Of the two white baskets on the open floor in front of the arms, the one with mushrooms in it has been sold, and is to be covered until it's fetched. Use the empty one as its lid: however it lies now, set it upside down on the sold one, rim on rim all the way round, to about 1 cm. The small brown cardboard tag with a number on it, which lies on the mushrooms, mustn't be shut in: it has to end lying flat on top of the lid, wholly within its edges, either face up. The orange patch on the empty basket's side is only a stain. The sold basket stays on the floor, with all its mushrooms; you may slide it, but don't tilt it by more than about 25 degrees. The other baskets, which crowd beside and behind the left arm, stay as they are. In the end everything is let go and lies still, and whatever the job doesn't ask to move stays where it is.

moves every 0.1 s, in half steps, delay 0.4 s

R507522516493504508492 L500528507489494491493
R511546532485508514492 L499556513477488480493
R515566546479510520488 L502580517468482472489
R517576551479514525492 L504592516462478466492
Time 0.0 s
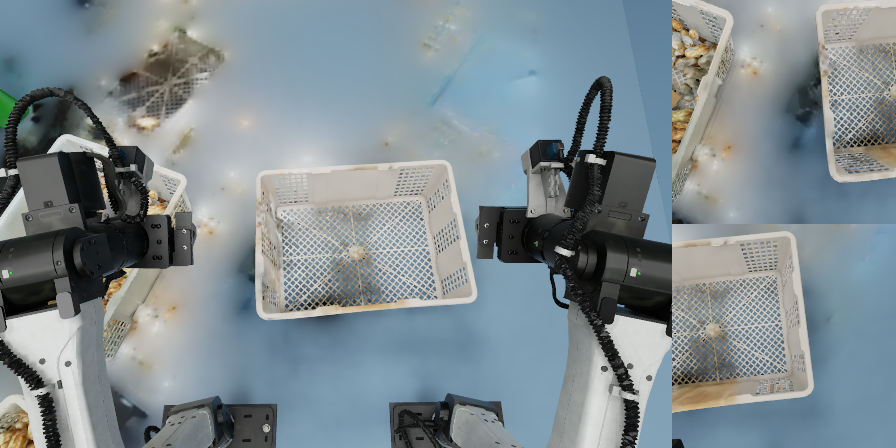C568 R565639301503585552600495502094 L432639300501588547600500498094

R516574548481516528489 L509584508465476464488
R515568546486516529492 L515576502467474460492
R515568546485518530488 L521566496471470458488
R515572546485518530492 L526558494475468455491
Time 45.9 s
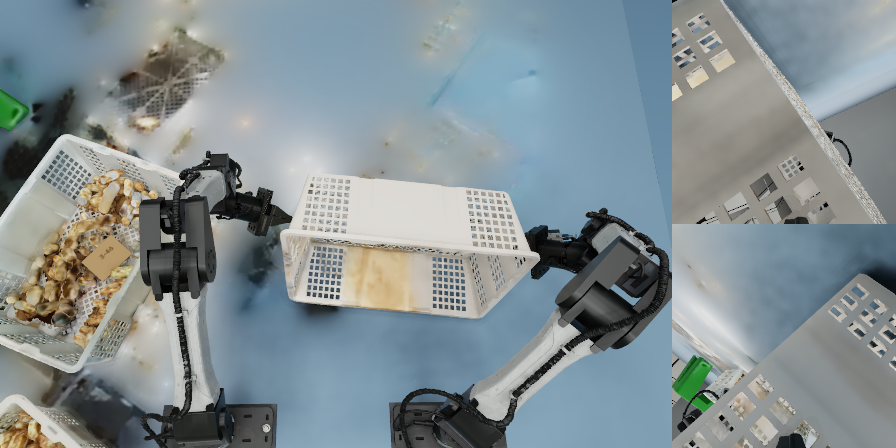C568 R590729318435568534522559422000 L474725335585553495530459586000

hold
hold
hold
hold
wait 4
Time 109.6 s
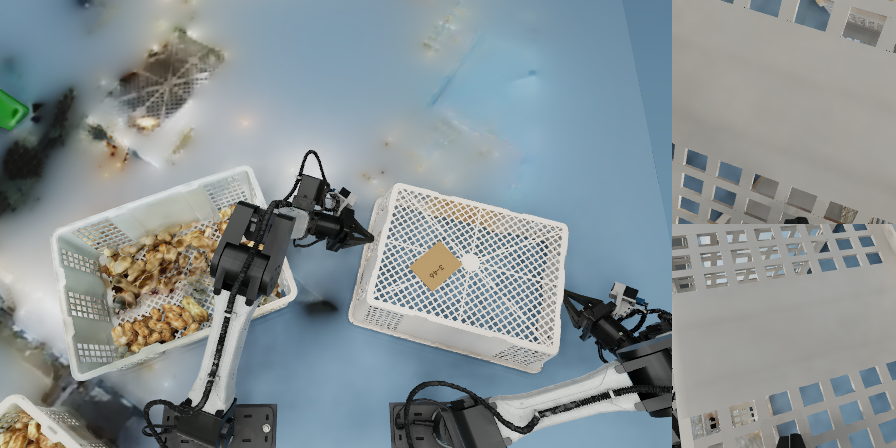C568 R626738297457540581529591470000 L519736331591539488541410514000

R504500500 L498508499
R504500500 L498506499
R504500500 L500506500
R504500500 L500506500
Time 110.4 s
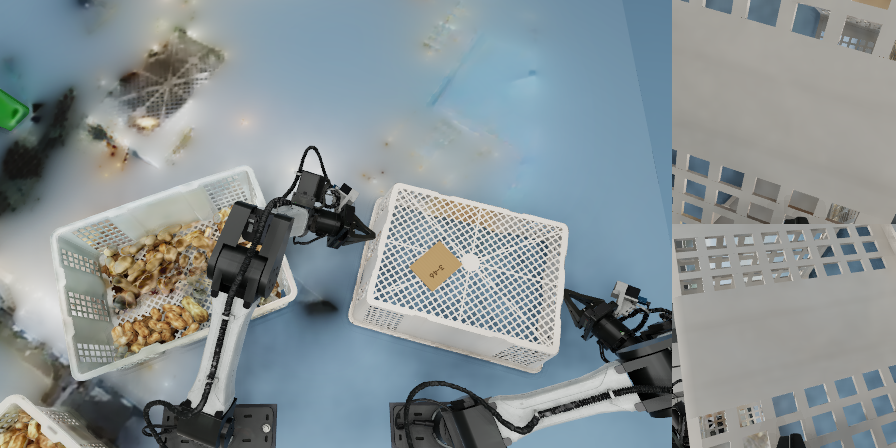C568 R627737297457541581531591471000 L519733331592538488540409513000

L500506500
L500506500
L500506500
L500506500
L500506500
L500506500
L500504500
R492502507500496500500 L505508496
R487504515499494497500 L509512492501502503500
R481504521498492499500 L515512486
R477504524500490500500 L519512483499504502500
R474502524500490500500 L519512483
R477502524500492500500 L517512482498504503500
R462506510495492513500 L527504474498508499500
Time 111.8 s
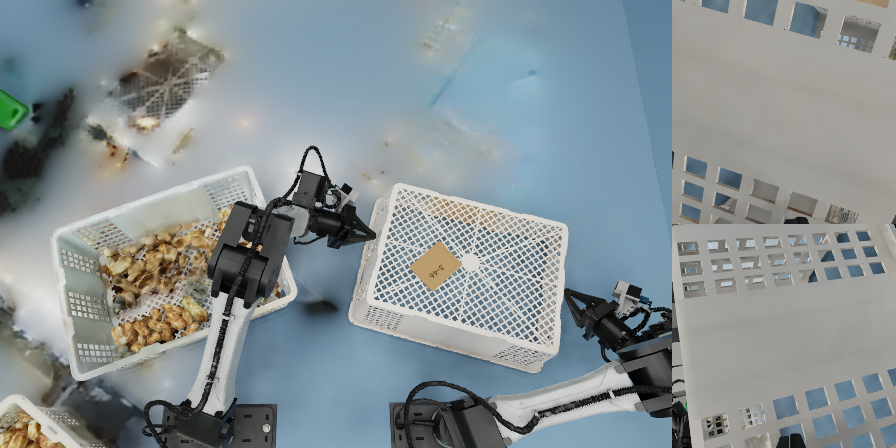C568 R627737297457541580532590471000 L520733330592538488540409512000

R443508502490492525500 L537496464499514495500
R425508503486490531500 L549490455499518490500
R407508504483488541500 L561482443499524486500
R412502504486490540500 L561476447500524484500
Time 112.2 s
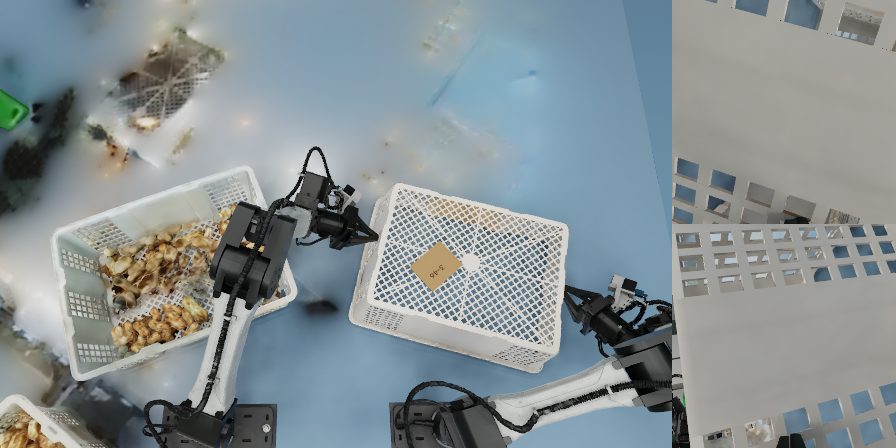C568 R625737299455541579533590472000 L521733330592538487539409512000

R418498506487492539500 L560470449501524482500
R420488507489492540500 L560462452501524482500
R423480506491494539500 L562452453504524481500
R426474501491494539500 L562448453503522483500
R426470496490496538500 L560444452505520484500
R427464495491496539500 L560436452504520486500
R428460493490498541500 L559430451504520486500
R427460495491498539500 L557424450504520489500
R424462495490498541500 L555420453505518487500
R422466499492496542500 L555418458505518487500
R423472502491496543500 L553416464506518485500
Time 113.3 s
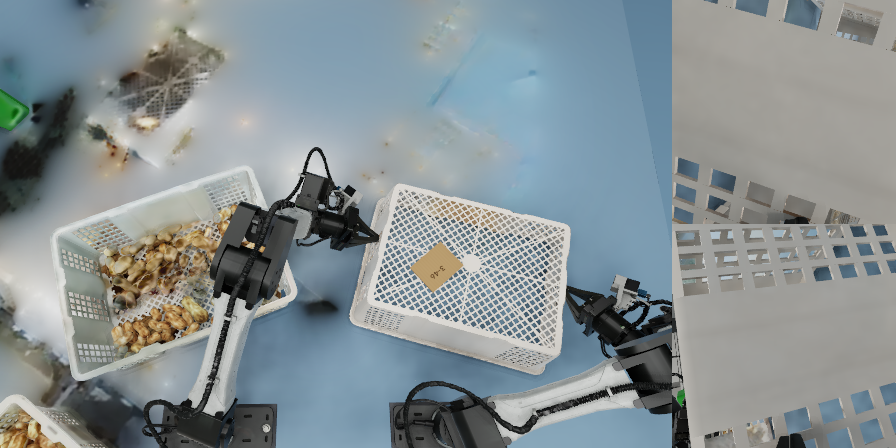C568 R626735298455543578535589471000 L521733329592538487539409512000

R420480502491496543500 L555416469509518484500
R420482502490496545500 L554416471509518484500
R420482502491496543500 L554416471509518484500
R420482502491496543500 L554416471507518483500
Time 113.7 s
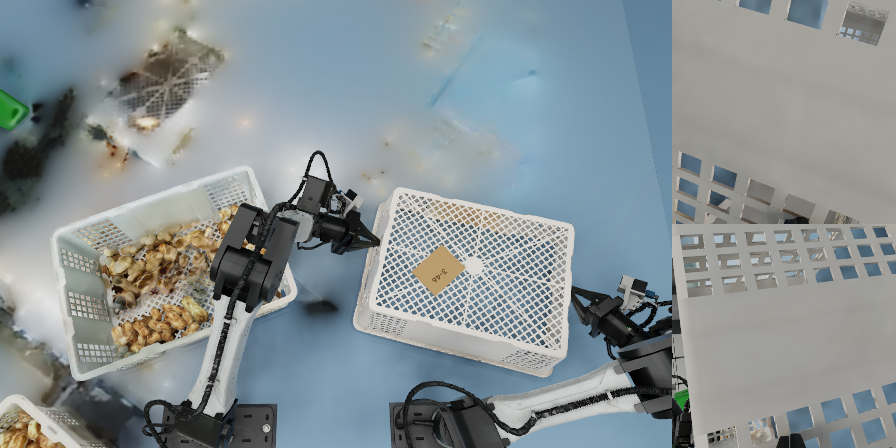C568 R627732297457544579537588471000 L521733327591539486541410514000

R420482502491496543500 L554416471507518483500
R422484503490496545500 L554416471508518482500
R422484503490496545500 L554416471508518482500
R422484503490496545500 L554416471510518483500
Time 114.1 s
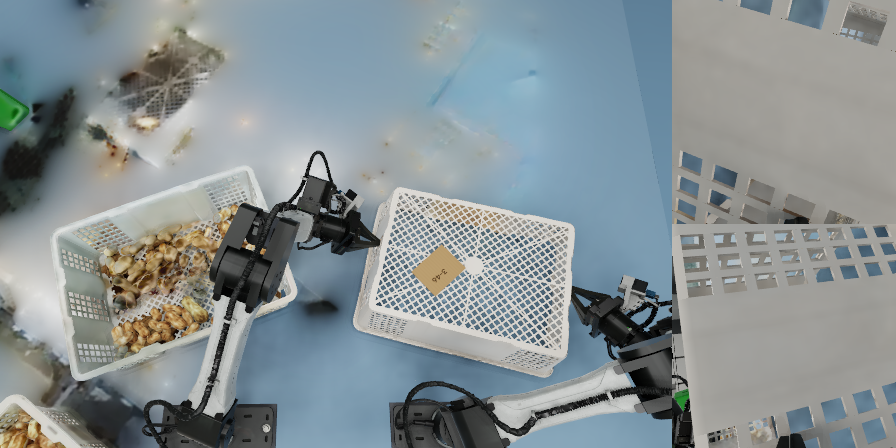C568 R627731297457544579537588471000 L521733326591539486541410514000

R421488505491496543500 L548412473510518483500
R423490506493496540500 L545408475513518482500
R415490506492496542500 L538404478512516484500
R411488506491496543500 L533398482514514483500
R408488507491496543500 L531392483513514482500
R406486506491496543500 L531388483514514480500
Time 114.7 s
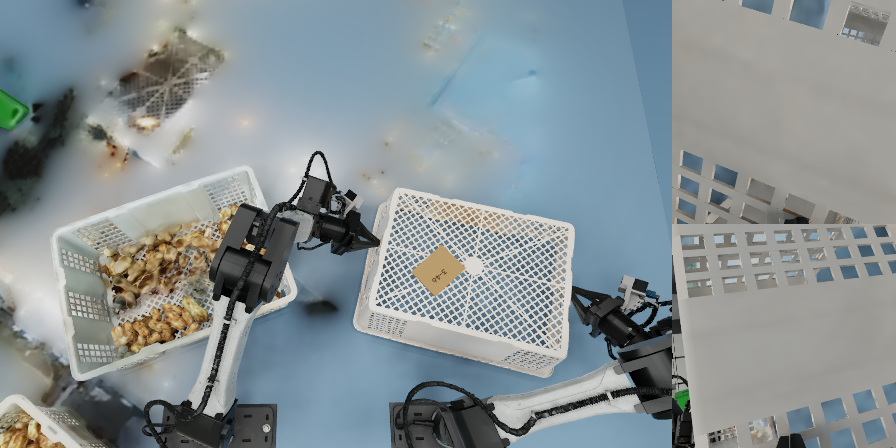C568 R626731297457544579537588471000 L521733326591540486541410514000

R408484507492496542500 L532386481513514482500
R412482509492498542500 L535388476513516482500
R411480511493498540500 L534388473512516484500
R411478511493496540500 L533388471512516484500
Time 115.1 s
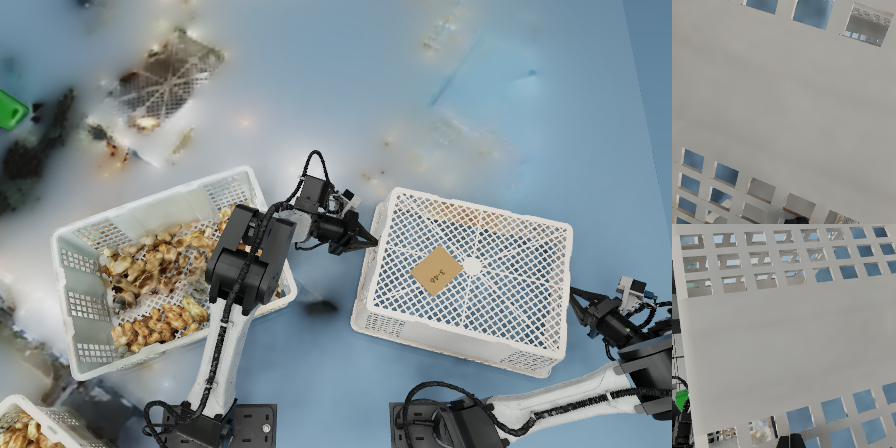C568 R625731297457544579537588471000 L520731326590542487543411515000

R408470511492496542500 L531386467508514486500
R408462511491496543500 L531384467506512485500
R403450511490496545500 L531382467506512485500
R402444510489496547500 L531382467506512485500
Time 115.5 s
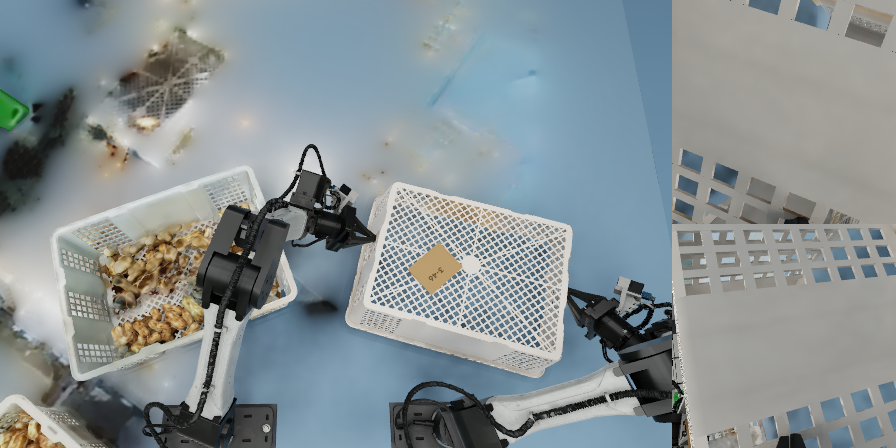C568 R623730296457544579538588471000 L518725327590543489544411514000

R398440513489494547500 L531382467504510486500
R394440515491492548500 L529382466504510486500
R391438516490492550500 L527382465504510486500
R391436513489494551500 L525382466504510486500
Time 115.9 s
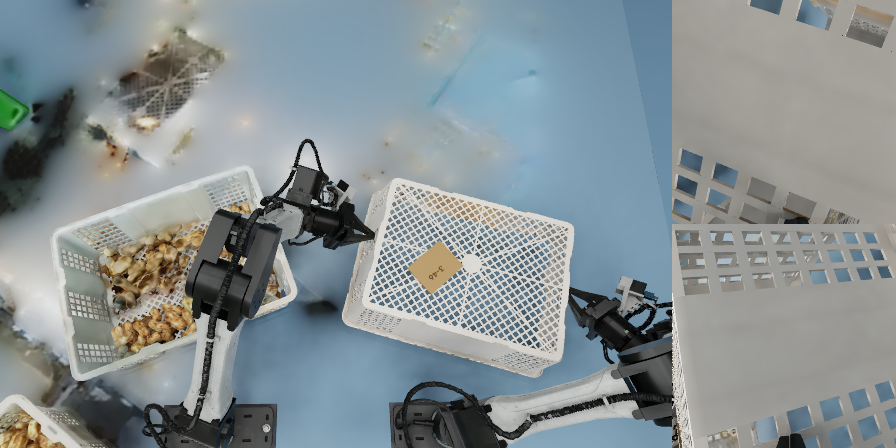C568 R622725296458545579539587471000 L517718326589544491545412513000

R389432512489494551500 L523382465504508486500
R389430512489496551500 L522384462504508486500
R389432512489496551500 L520386461504508486500
R387434511489496551500 L520386461504510486500
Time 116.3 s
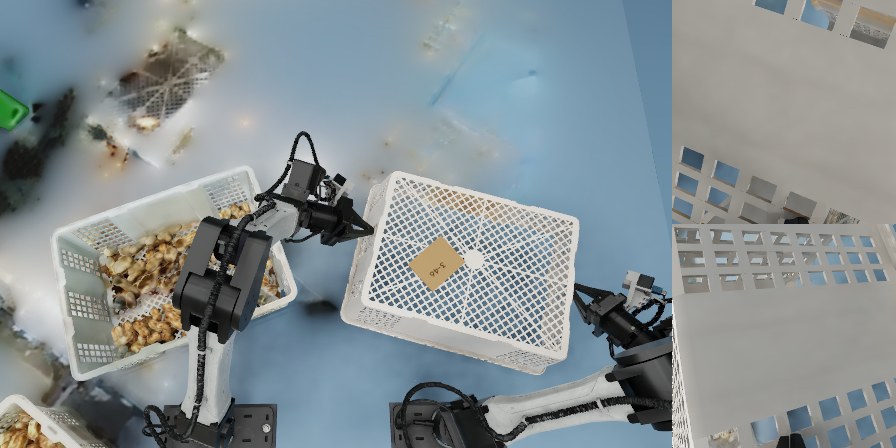C568 R621719296459546579543586472000 L515711326589545494546412513000

R386436513491494552500 L519388460504510486500
R386436513491494552500 L517390459504510486500
R386438513491494552500 L515392458504510486500
R384438513491494552500 L514394455504508486500
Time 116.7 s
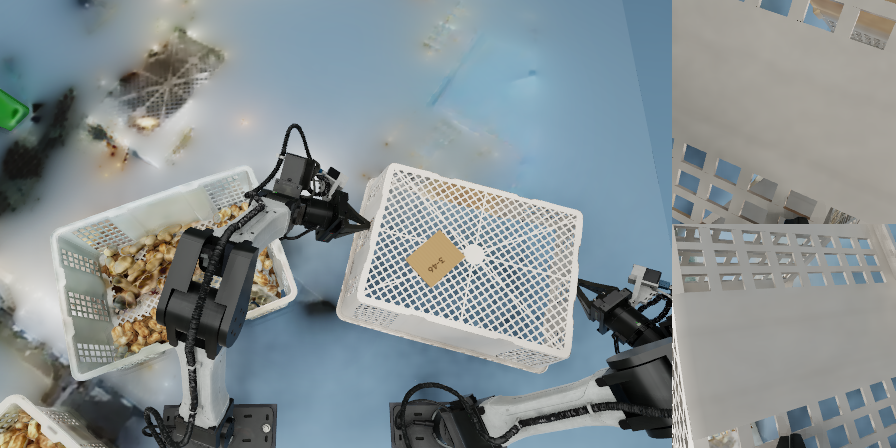C568 R618710297460548579545585472000 L513702326588547498547413515000

R386440513492494551500 L514400455502508485500
R386442513492494551500 L515402453502510485500
R389448512493494552500 L519408455502512485500
R392452511492494553500 L522412455502512485500
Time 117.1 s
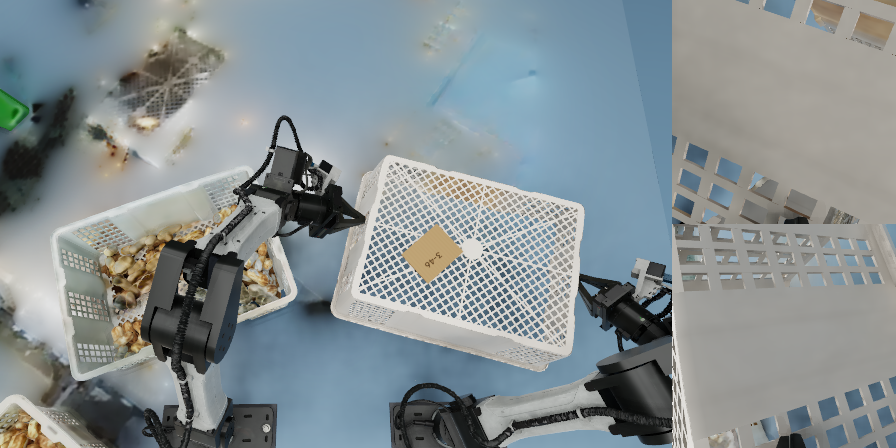C568 R615703298460549578547584472000 L509695326588548502548413515000

R397464510492494553500 L528420456503514483500
R403472508492496553500 L534424457504516481500
R406476506492496553500 L538430458505516480500
R408476507492496553500 L538432458505518480500
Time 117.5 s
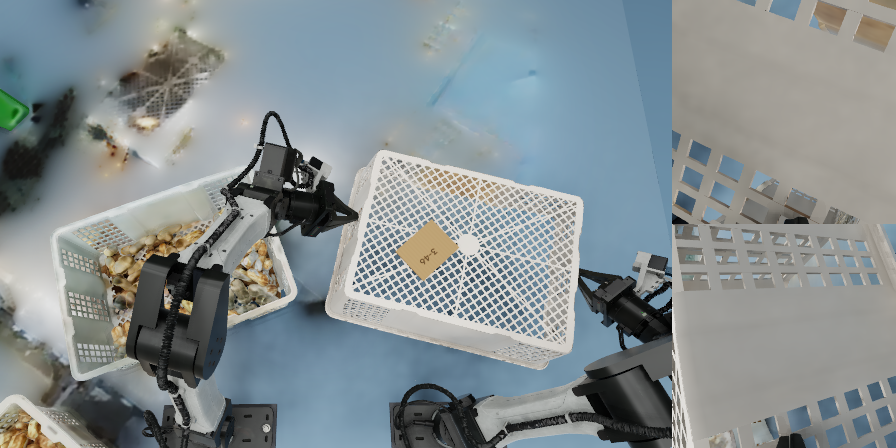C568 R612698298460550577549583472000 L506690325587550505548414518000

R410476508493496552500 L540430459505518480500
R410474508495496553500 L541426461508518479500
R410474508495496553500 L541426461508518479500
R410474508495496553500 L541426461508518479500
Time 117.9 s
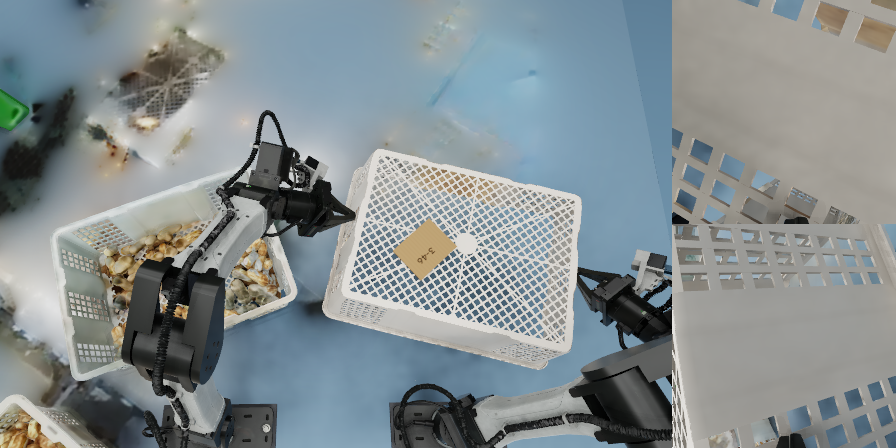C568 R611697298460550577549583472000 L504689325586551506549415519000

R407472509493496552500 L538424462508518479500
R404468509493496552500 L535420460508518479500
R399462511493494552500 L529414461509516480500
R396458512494494550500 L525410461509514480500
R389454512494494550500 L520404461511514481500
R387450511494494550500 L517402459511514481500
R384448513494492550500 L512402456508514482500
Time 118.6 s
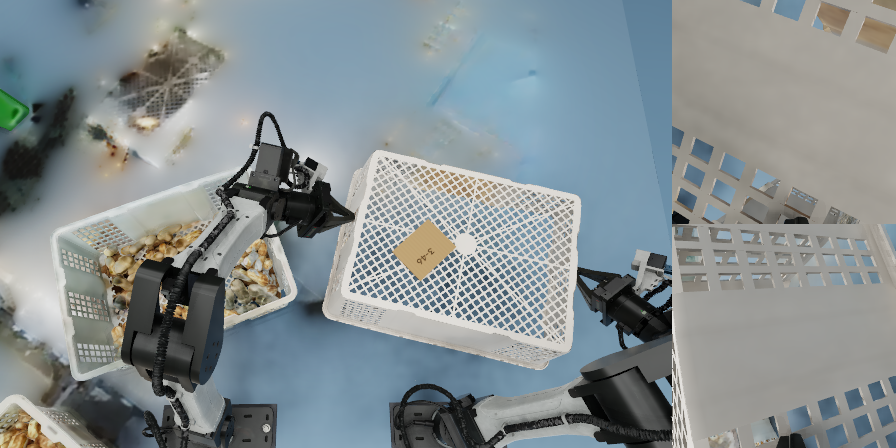C568 R611696298460550577549583471000 L504689325586551506549415520000

R383446515494492550500 L510400455508512482500
R377444517495490548500 L503396455511510481500
R374442517496490546500 L499390458511510481500
R372440518497488545500 L495388458511510481500
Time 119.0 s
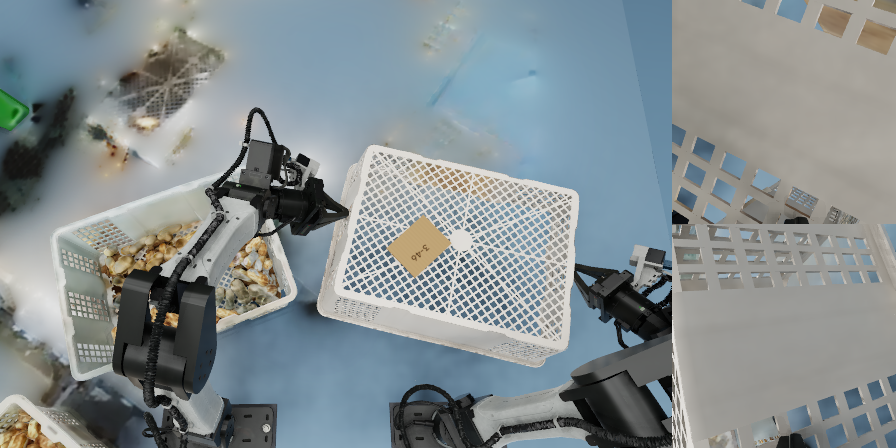C568 R608693299460550576550582472000 L501686325585551509549415520000

R371442520498488543500 L492392458511510481500
R369444519498488543500 L492390458511508481500
R369444519498486543500 L491384460514508480500
R369446519500486544500 L493384457514510480500
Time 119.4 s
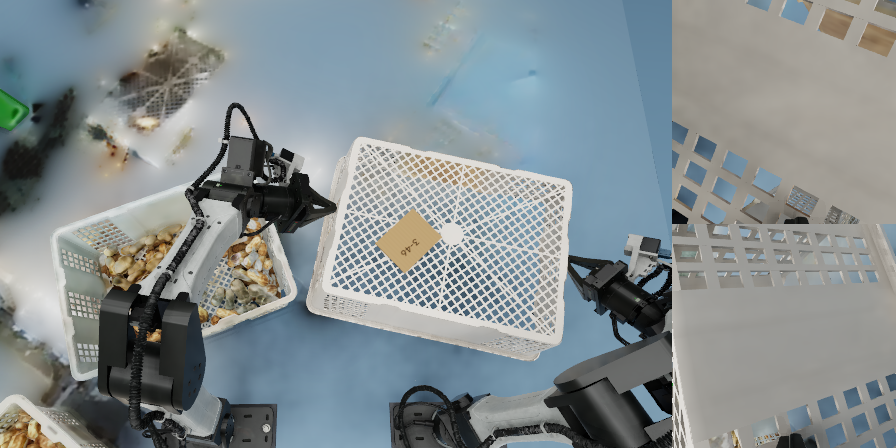C568 R602686302458551575552581474000 L494679325584552515548415522000

R371448520501484542500 L494386455515512479500
R369452519501484542500 L493390452513512478500
R369452519501482542500 L494390450512512475500
R370454517501482542500 L497390450512512475500
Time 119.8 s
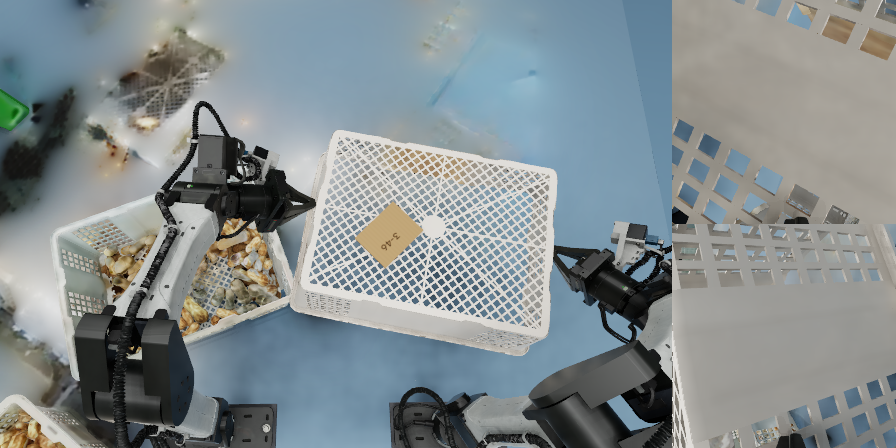C568 R593680304456552573554581476000 L484674325582553522548416526000

R370454517502480540500 L499390451513512473500
R371456515502480540500 L500392449513512473500
R371456515503478539500 L500396449513512473500
R372458514503476539500 L501398450514512471500
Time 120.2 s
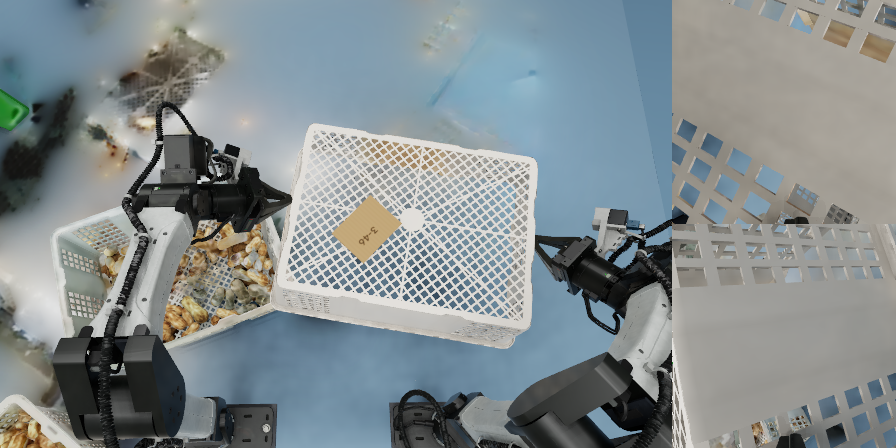C568 R583675307452552571555581478000 L474670325579554529547416528000

R373458512505476540500 L503400451513512470500
R373460512505474540500 L504402449513510470500
R372460509504474537500 L506402450513510470500
R373460512505472535500 L506406450514510469500
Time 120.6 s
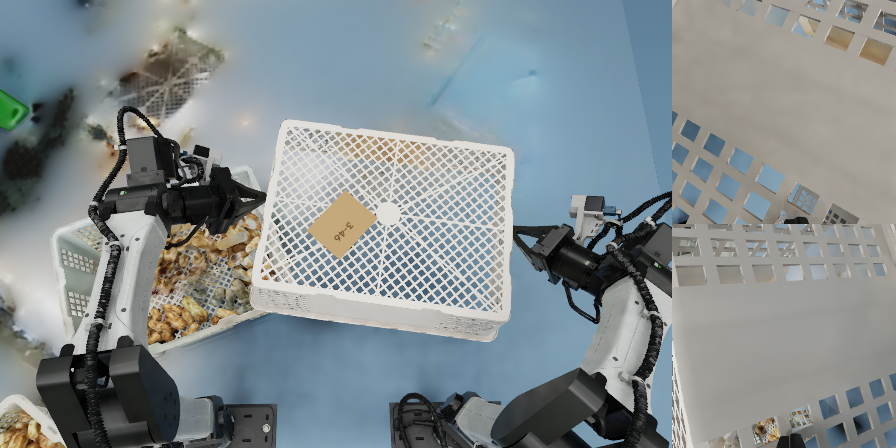C568 R574673310448552568555581480000 L465668324576555535546417531000

R372462509505470535500 L505410455512510468500
R373464507507468536500 L506418457510508467500
R374466506508468535500 L506426462507508465500
R372466505506468534500 L508432463505506464500
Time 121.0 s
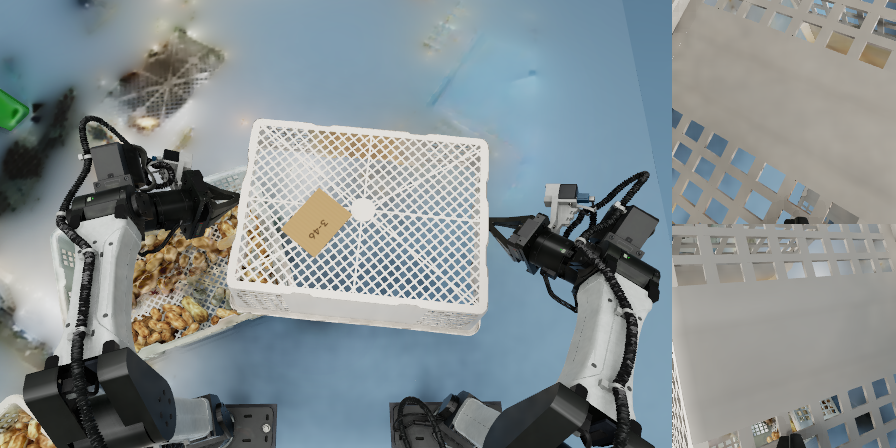C568 R562670313443551564555582483000 L453667323572556542545417534000

R372464505507466532500 L507436465505506464500
R370470508506464534500 L506442466503504463500
R372478509503464534500 L506444466503504463500
R369484510503462534500 L504442465503502463500
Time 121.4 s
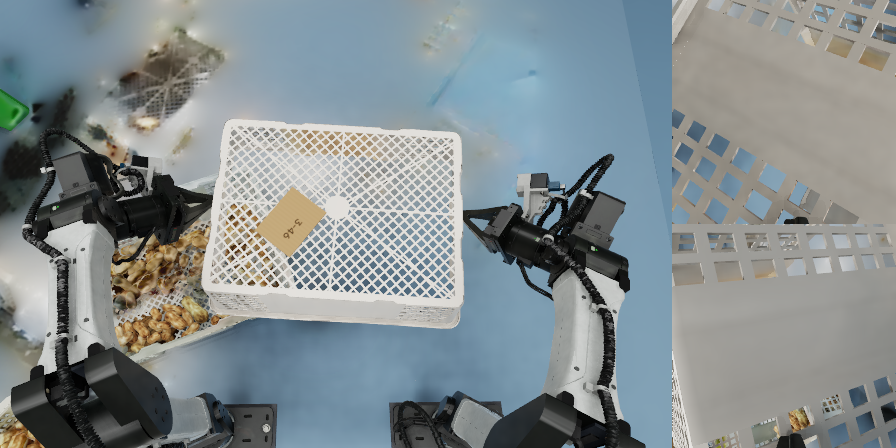C568 R552670316438550560554583486000 L442665322568556548543417536000

R368490509502462533500 L503440467505502464500
R365490510502460533500 L503442467505502464500
R364488507502458533500 L502444469505500464500
R365476510507458532500 L503448467506500462500
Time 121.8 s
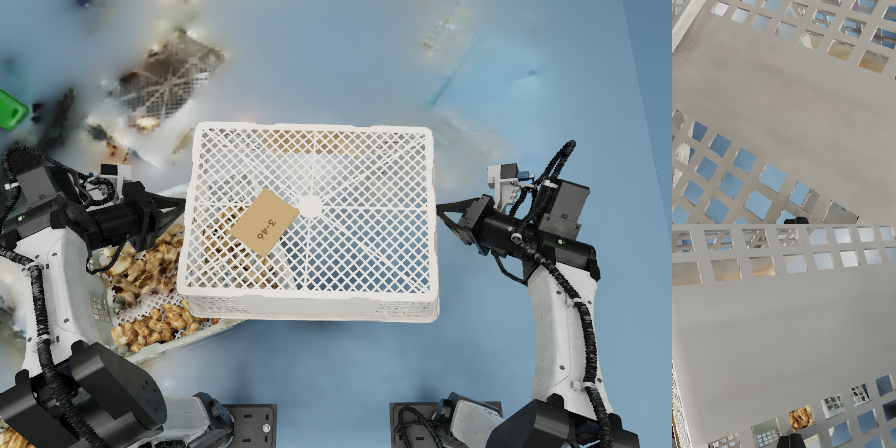C568 R541670319433549556553584489000 L431666320563556554540417538000

R365466510511458532500 L505448468506498462500
R365460510514458531500 L505450471506498462500
R363458509516456532500 L506450473505496464500
R364458504515454534500 L508450474505496464500
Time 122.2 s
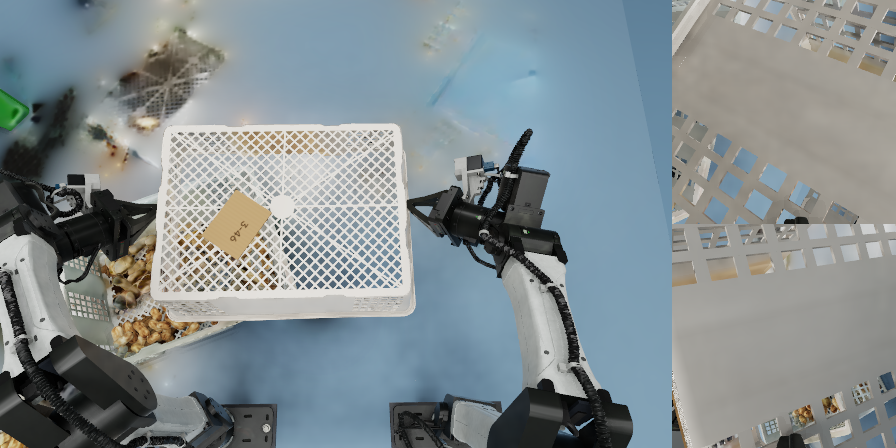C568 R529672322427548549550586491000 L419666317558555559538417540000

R364456500515452534500 L510452475506496462500
R366450496515452534500 L511452477506498462500
R365444493517450535500 L513454478506498462500
R369444491518450536500 L516454480505496464500
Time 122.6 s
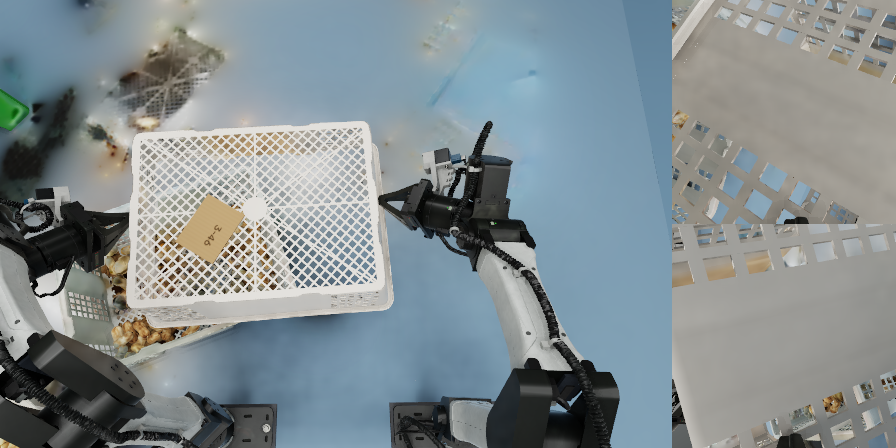C568 R517674325422546542547588493000 L407668314553555564535416542000

R369446487518450536500 L516454480505496464500
R371448483517448535500 L518454481505496464500
R369448479517448535500 L517456482506496462500
R370448478516448537500 L519458483506496462500
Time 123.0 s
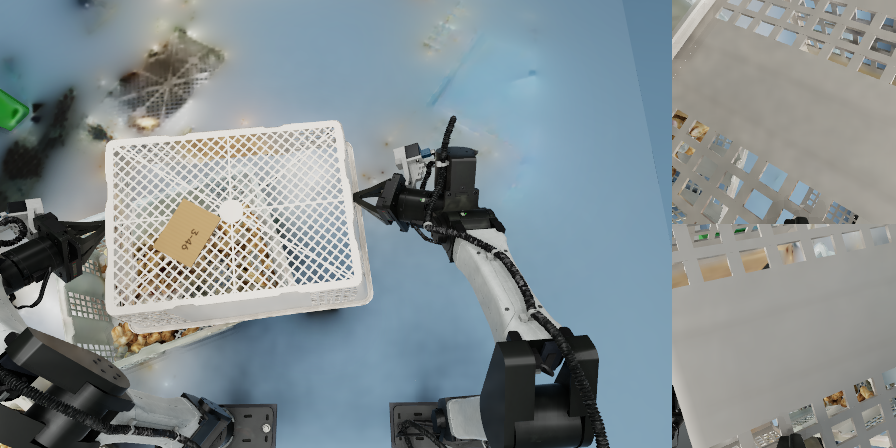C568 R506676327417544536545589495000 L397669311549554568532416544000

R372450474516448537500 L519458483508494463500
R372450470516446537500 L520458486507494465500
R373450468516446537500 L519458488508494466500
R373450464516446537500 L517460491510496467500
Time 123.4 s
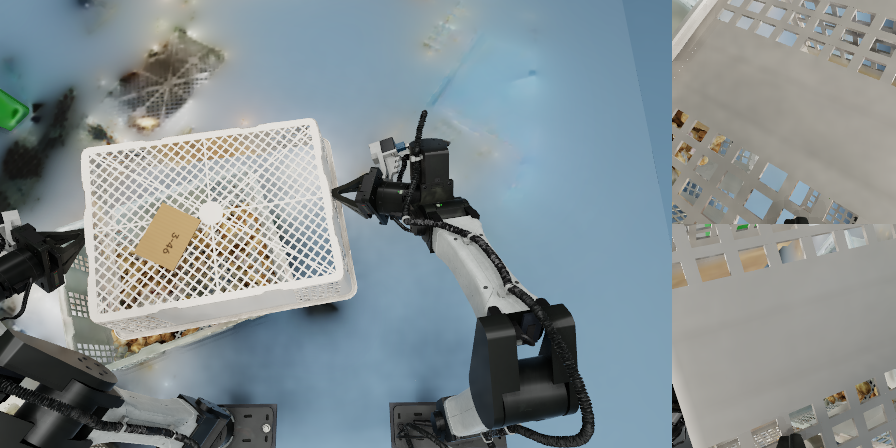C568 R496678330413541529542591497000 L389671308544554572530416545000

R373452459517444535500 L516462493510496467500
R375454456515444534500 L516462493512496468500
R377456452515446534500 L516462493511496469500
R379460449515446534500 L517462494511496469500
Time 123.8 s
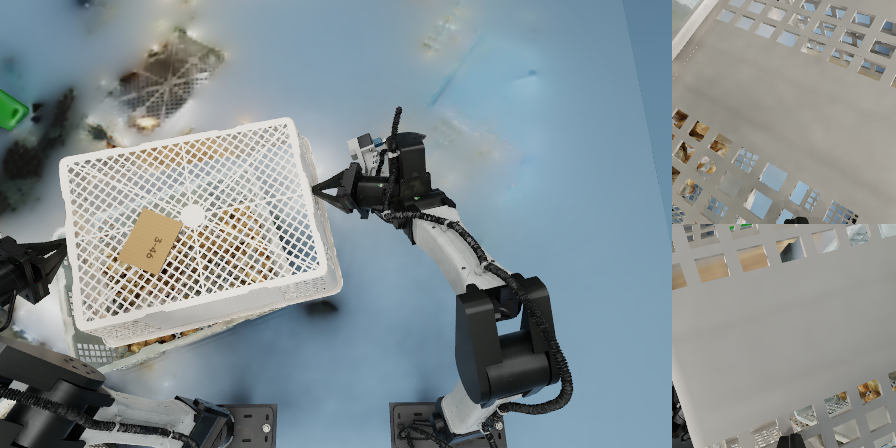C568 R487680332410537523537593498000 L382672304539554575526416547000

R379462446513446533500 L516464496513496470500
R383464443513446533500 L520466498512498468500
R386464441514448531500 L523466500512498468500
R400462437513452529500 L534462506512502468500
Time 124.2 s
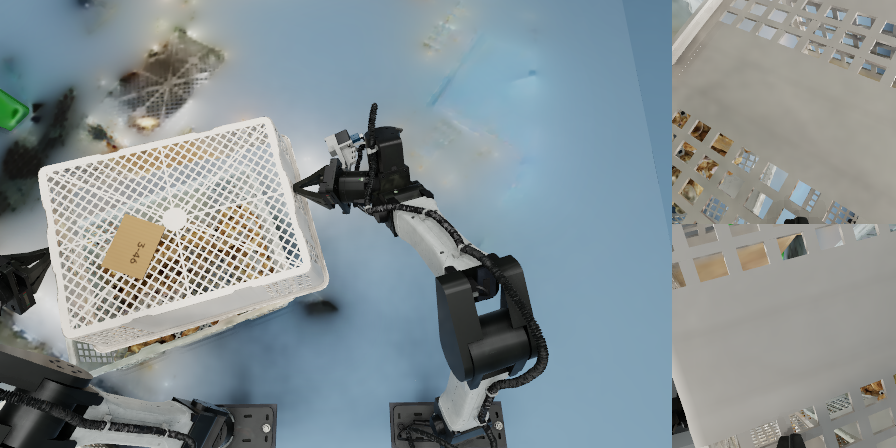C568 R478681334407533516533594501000 L374674301534553577524415548000

R407462437513454529500 L541460505512502468500
R410462436514456527500 L543460509510502467500
R411464439514458527500 L546460508511502465500
R413466438515458525500 L548460509511504465500
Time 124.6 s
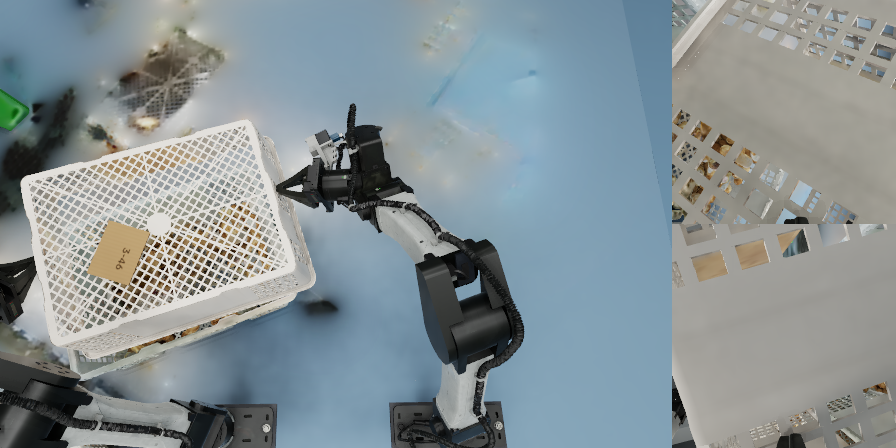C568 R470683334405529509529596502000 L368677297531553579522415548000

R417470436515460522500 L550460510511504465500
R420472438515462522500 L553460512509504464500
R424476440514466520500 L555458513509504464500
R423478441514466520500 L555458513509504464500
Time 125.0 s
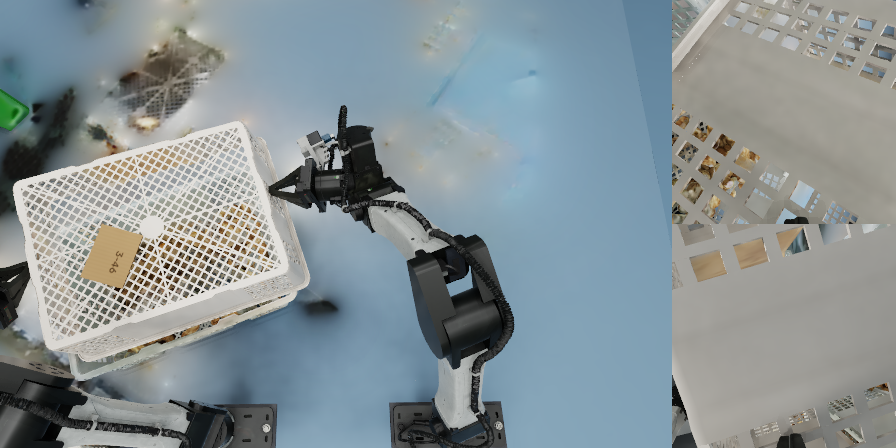C568 R467684334404527506527596502000 L365678296529553580522415548000

R427478442514466520500 L557456512509504461500
R429478443514466520500 L562456513509504461500
R431476444514468520500 L564454514509504461500
R433476445514468520500 L565452515509504461500
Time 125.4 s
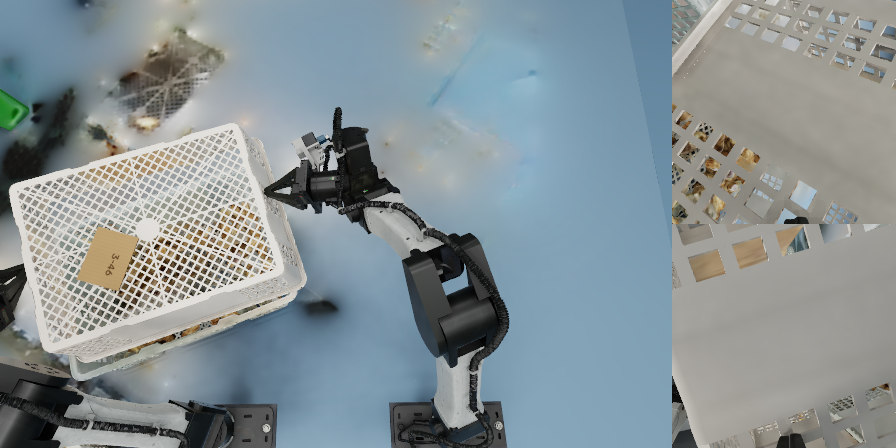C568 R465684333404526505527596502000 L363679295528553580523415548000

R434476443514468520500 L565452515509504461500
R434476443514468520500 L565452515509504461500
R434478443512468519500 L565452515509504461500
R435478441513468517500 L565452515509504461500
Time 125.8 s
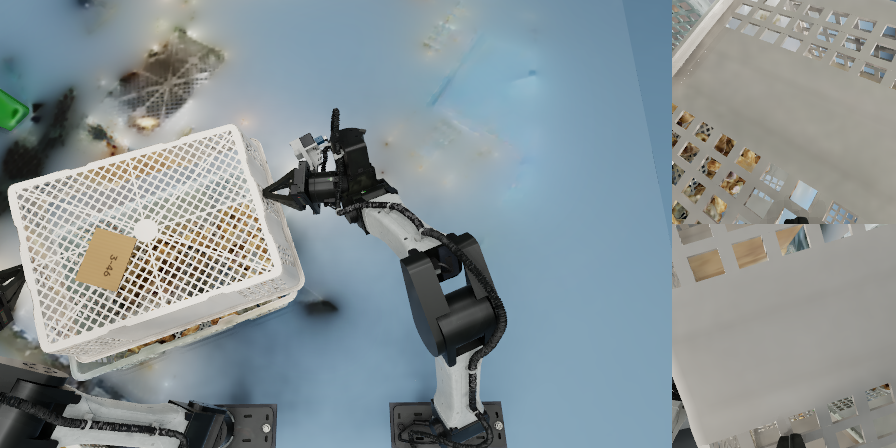C568 R464684333404526505526596502000 L362679295528553580523415548000

R435480441513468517500 L565452515509504461500
R435480441513468517500 L565452515509504461500
R425486442508466518500 L567464511502498448500
R417492443501466519500 L569474508497492433500
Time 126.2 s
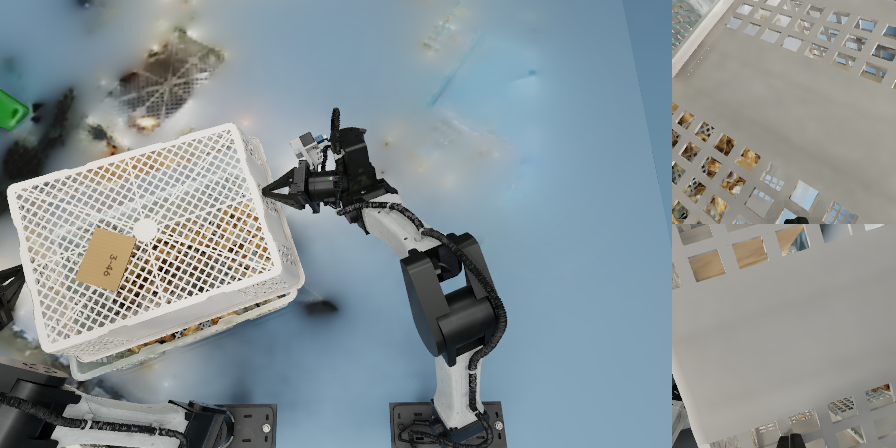C568 R464684333403526505526597503000 L362679295528553580523415548000

R410502441493466519500 L571484504493488424500
R404502438492466518500 L574490504490486418500
R410486436500466521500 L577482507493490424500
R411478439501468522500 L578482508494490427500
R411474442503468523500 L580480509494490427500
R411476442504468521500 L578482508494490427500
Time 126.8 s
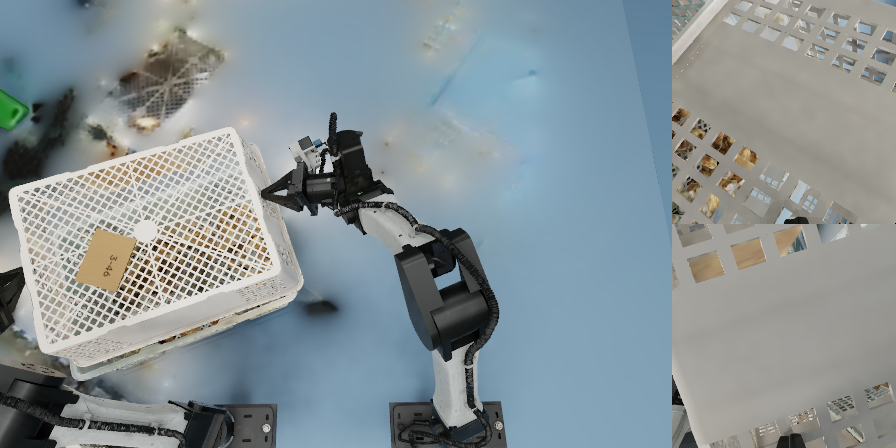C568 R463687333404526504526597498000 L362681294528553580516415550000

R412476437509466521500 L576480512496494435500
R412476433511464520500 L576480512499498442500
R411474434515464522500 L575480514501500447500
R411476434515462522500 L575482511503502451500
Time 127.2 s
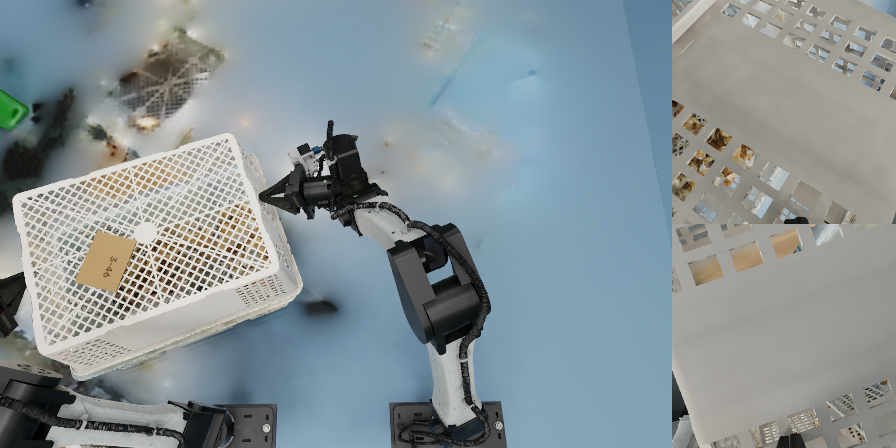C568 R461692333404526504526596486000 L362683293529553580501417555000

R409480433517462522500 L573484510503502451500
R411476430517462522500 L574482513503504451500
R415470428517462522500 L574478515504504454500
R418464427517462522500 L576474516504504454500
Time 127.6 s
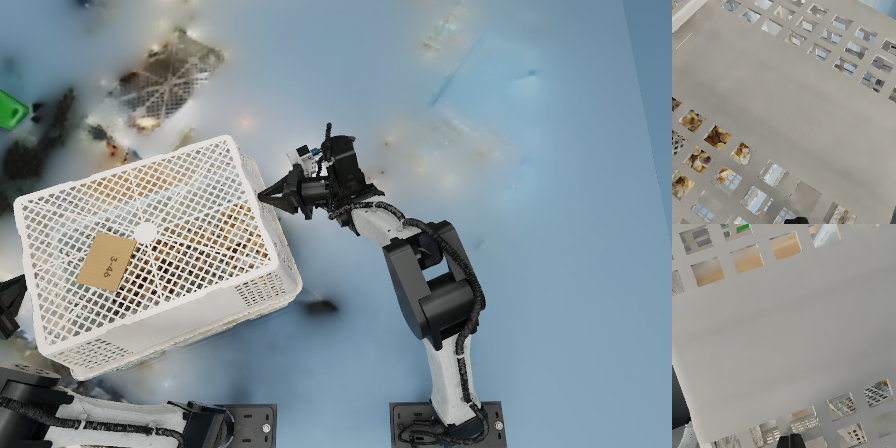C568 R460693334404526504525595483000 L362684292529553580495418556000

R418462427517462522500 L576468516503504455500
R418464427517462522500 L576468516504504456500
R418464427517462522500 L576468516504504456500
R418462427517462522500 L576468516503504455500
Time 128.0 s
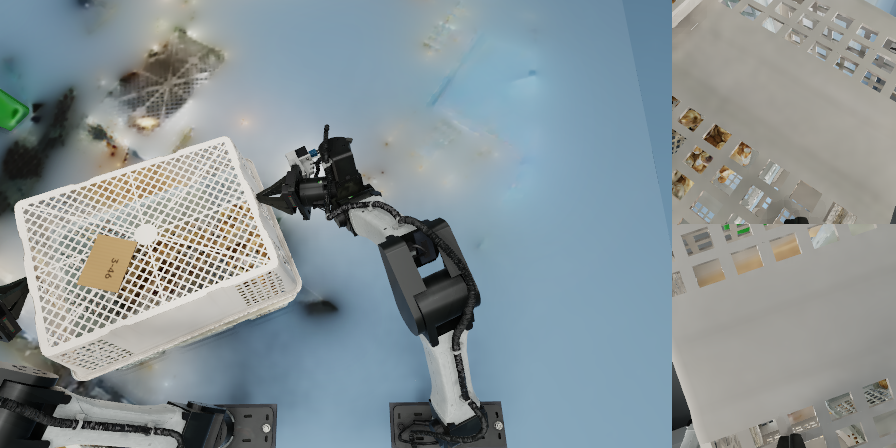C568 R459695335404527504526595483000 L361686291529553580494418557000

R418462427517462522500 L576468516503504455500
R418464427517462522500 L576468516504504456500
R417472420516462521500 L564470521505504459500
R417480412511462520500 L553472524506504462500
R414482409511462520500 L546478524506504462500
R412486405512462519500 L542484527506504462500
R414490404511462518500 L545484526506504462500
R418492406511464518500 L550484525506504462500
R423494409511464518500 L561484522505504459500
R426494413511464518500 L567482520505504459500
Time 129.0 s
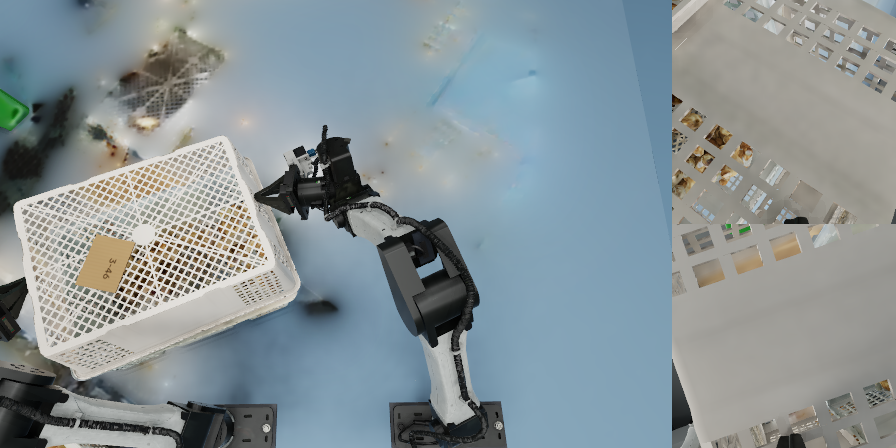C568 R458695335404526504525595484000 L359688292529553580494418557000

R427494414511464518500 L572480519504504456500
R427496414511464518500 L575482518504504456500
R427502414511464518500 L575488518503504455500
R427506414511464518500 L575492518503504455500
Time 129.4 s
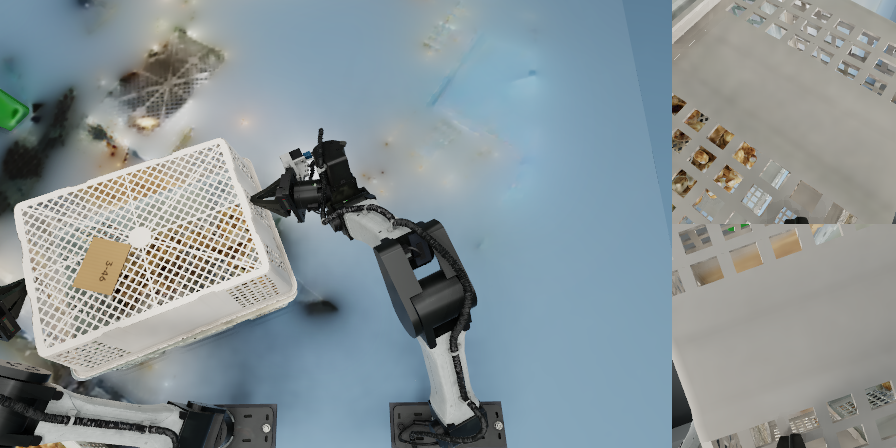C568 R456695333403526504525596484000 L357691292529553580494418557000

R427506414509464517500 L576492516503504455500
R428504412509464517500 L576492516503504455500
R428504412509464517500 L578492517503506455500
R428504412509464517500 L576490516500506456500
